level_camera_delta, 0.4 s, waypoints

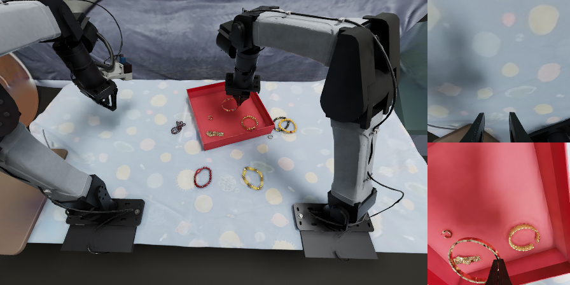R 84 463 421, 0 100 0, 99 0 -12, 3. L -320 428 379, 0 100 -3, 81 -1 -59, 29. Camera 548, 0 87 50, 100 0 0

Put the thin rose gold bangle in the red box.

R492541500498501498497 L500500500500500500501
